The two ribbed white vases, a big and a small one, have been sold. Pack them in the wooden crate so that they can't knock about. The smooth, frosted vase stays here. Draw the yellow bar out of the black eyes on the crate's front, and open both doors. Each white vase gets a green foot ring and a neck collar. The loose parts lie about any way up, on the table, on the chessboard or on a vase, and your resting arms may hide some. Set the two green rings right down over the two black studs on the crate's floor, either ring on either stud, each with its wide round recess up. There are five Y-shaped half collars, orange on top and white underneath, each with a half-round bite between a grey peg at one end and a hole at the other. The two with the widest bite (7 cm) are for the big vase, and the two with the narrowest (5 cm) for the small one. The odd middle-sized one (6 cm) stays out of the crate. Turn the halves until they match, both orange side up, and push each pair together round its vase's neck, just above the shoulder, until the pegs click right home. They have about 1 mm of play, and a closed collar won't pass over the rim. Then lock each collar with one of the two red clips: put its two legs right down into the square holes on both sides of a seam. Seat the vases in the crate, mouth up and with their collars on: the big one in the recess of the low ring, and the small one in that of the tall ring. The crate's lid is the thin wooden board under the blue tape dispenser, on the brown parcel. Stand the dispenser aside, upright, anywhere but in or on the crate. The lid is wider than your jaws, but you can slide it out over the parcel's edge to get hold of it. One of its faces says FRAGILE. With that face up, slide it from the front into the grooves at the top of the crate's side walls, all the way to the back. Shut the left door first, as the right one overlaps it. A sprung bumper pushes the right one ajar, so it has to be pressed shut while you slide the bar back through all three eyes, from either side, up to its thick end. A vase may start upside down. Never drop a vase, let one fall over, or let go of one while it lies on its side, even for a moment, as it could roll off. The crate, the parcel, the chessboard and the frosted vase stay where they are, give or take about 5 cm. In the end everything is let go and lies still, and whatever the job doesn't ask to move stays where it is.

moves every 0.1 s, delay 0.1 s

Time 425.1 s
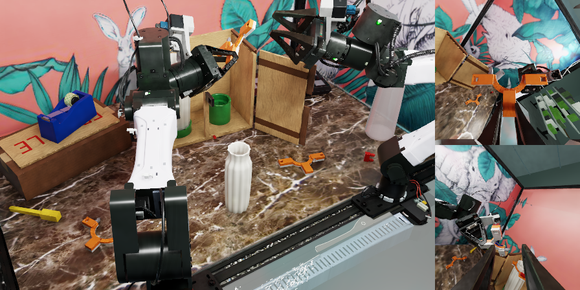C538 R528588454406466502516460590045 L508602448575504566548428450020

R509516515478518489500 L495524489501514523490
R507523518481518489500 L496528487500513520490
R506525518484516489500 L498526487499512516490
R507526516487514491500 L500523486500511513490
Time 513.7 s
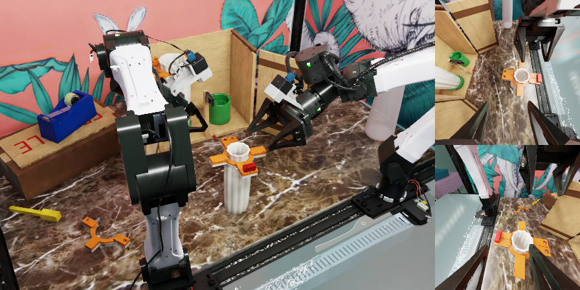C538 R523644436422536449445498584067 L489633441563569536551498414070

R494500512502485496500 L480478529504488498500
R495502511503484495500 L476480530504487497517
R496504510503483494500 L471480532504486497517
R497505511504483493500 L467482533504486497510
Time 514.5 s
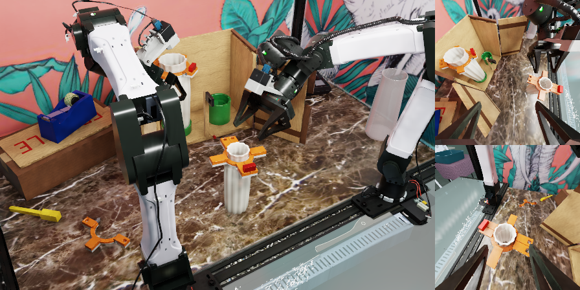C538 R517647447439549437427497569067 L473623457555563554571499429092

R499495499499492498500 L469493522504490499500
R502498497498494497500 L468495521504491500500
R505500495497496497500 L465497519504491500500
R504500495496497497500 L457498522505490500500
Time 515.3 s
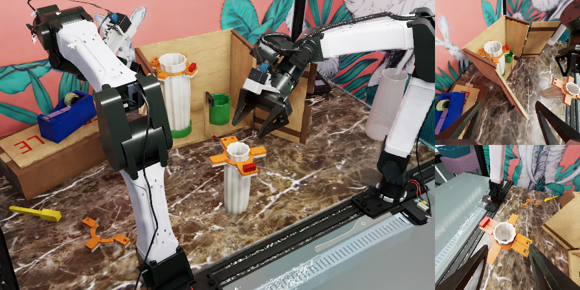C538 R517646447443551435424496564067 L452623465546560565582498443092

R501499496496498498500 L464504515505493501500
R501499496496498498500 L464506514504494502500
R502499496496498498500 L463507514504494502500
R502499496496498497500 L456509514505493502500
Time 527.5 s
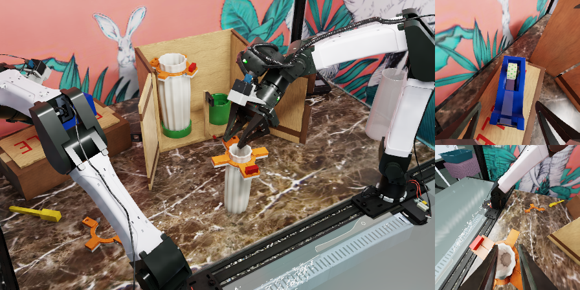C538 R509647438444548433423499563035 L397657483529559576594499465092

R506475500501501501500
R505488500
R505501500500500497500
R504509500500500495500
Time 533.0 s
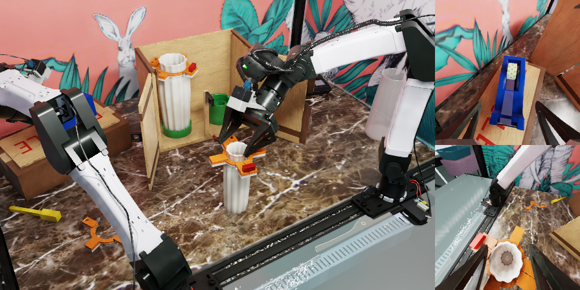C538 R509652438445550434423500564067 L397657483529559576594499465092

R503509500
R503509500
R503509499
R503509499
R502507500
R501506500
R501506500
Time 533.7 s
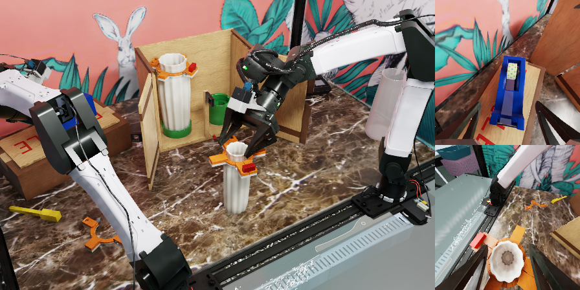C538 R510652438445551434423500564067 L397657483529559576594499465092

R501506500
R502506500
R501506500
R501506500
R501505500
R501505500
R501505500
R501505500
R501508500
R502509500499500498500
R500505500
R499500500500500500500
hold
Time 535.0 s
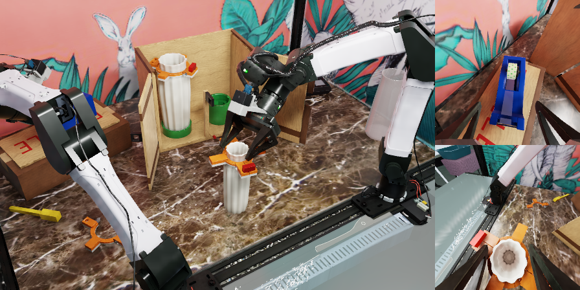C538 R510654437446551433423502564067 L397657483529559576594499465092

hold
hold
hold
R499499501
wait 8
R500499500500500500467
R500500500500500499467
R501490500499500499482
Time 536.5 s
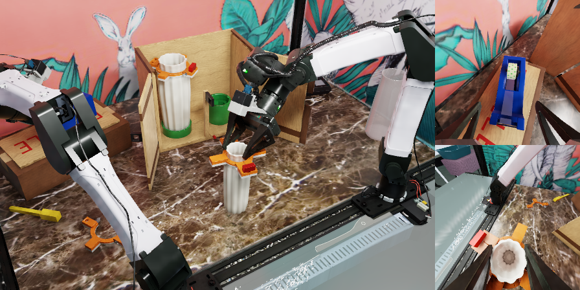C538 R510654437446551433423502564051 L397657483529559576594499465092

R502481500499500499486
R502471499500500500486
R502463499500500503486
R502464499501500504490
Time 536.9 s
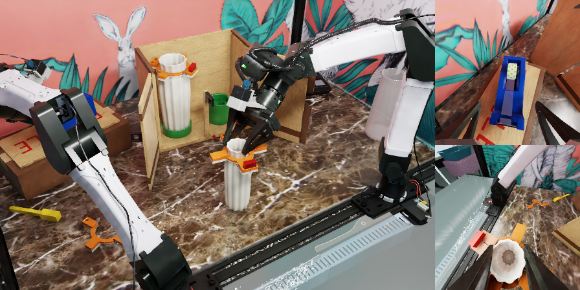C538 R510650438447552433423503564049 L397657483529559576594499465092

R504466499501500504490
R504477499501500503490
R503486499
R503495499
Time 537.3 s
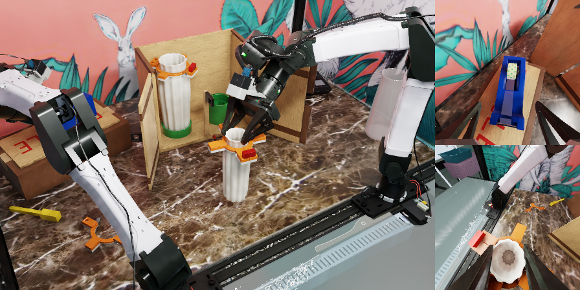C538 R510644438446551433423502564049 L397657483529559576594499465092

R502498499500500502490
R502501500
R501503500500500501490
R501503500
R501500499
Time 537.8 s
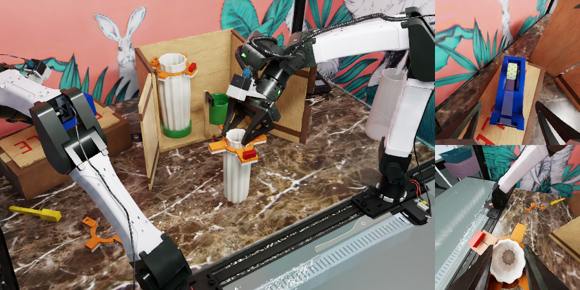C538 R510645438446552433423503564049 L397657483529559576594499465092

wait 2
R499498502500505501490
R498496505500510501490
R496492508500514502490
R495484509501517503490
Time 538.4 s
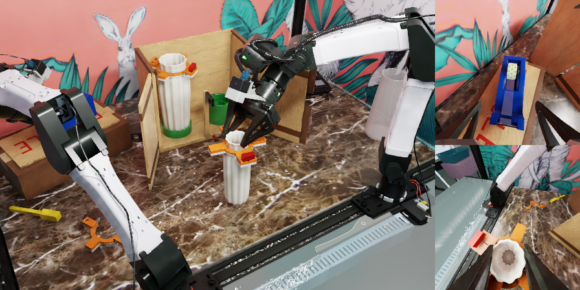C538 R510647438445552435426504567049 L397657483529559576594499465092

R496481511501521504490
R498483513500525504490
R501487516499528503490
R499486520499530503490
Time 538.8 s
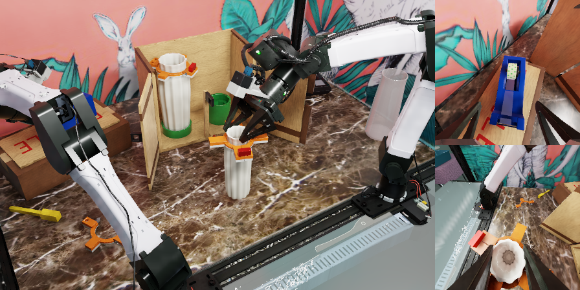C538 R511645442432553449442504582049 L397657483529559576594499465092

R497483524500531504490
R497482527500531505490
R498481530500532505490
R500481532500532505490
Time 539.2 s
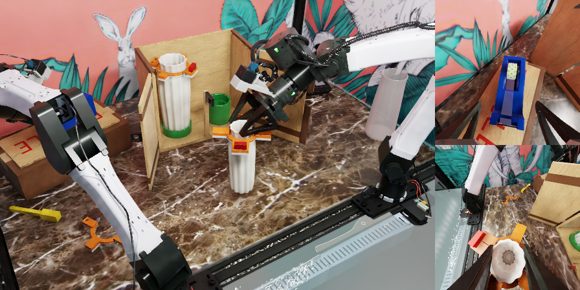C538 R512644447423554467463504593049 L397657483529559576594499465092

R501480533500532505490
R503480535500532504490
R503475536500533505490
R503470538501533506490
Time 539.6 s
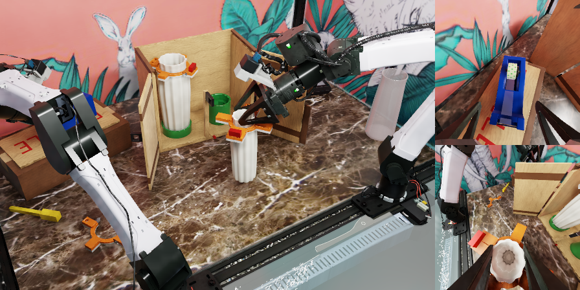C538 R513642455417555490490504599049 L397657483529559576594499465092

R504470538501533506490
R504468540502533506490
R503469541502533506490
R503472541502533505490
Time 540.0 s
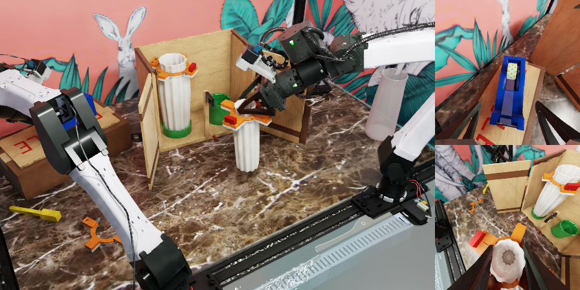C538 R514640464419557513518503598049 L397657483529559576594499465092

R503474540502533506490
R504476540502533505490
R507476538502534505490
R508473539503534506490
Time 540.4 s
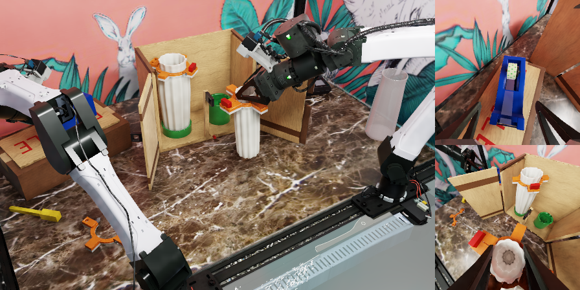C538 R515637475428558538548502588049 L397657483529559576594499465092

R509473537503534506490
R510474536504534506490
R511476534504534505490
R512476533504534505490
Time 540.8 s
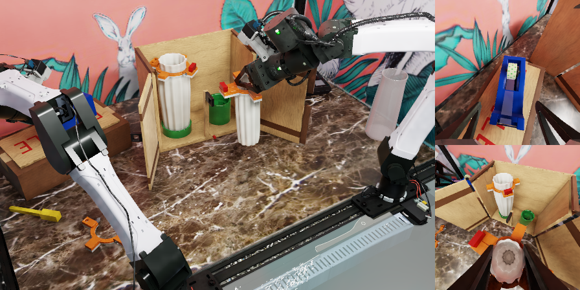C538 R516633483439557555567501574049 L397657483529559576594499465092

R513477531504534505490
R515478529505535505490
R516480526506535504490
R517481523506534503490
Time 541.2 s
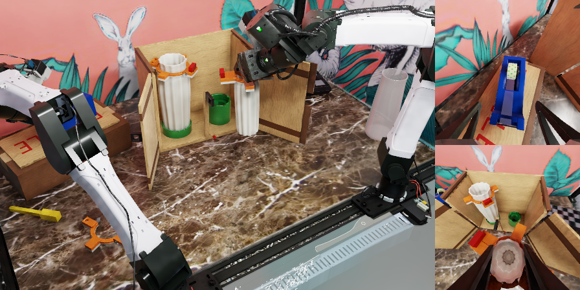C538 R517630491460557571587501549049 L397657483529559576594499465092

R512480519507531503490
R508479517507529504490
R506483517507523503490
R508488519507518502490
